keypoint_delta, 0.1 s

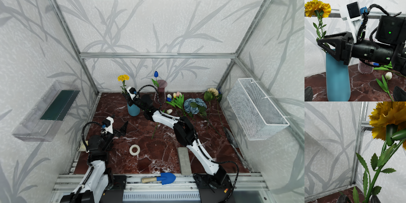R -185 620 596, -81 -19 56, 58 -13 80, 25. L -190 641 392, 45 -11 89, 89 0 -45, 94. Camera 882, 0 77 64, 100 0 0

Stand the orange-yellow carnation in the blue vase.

R503497504499496497505494503 L500500500504500498496501502
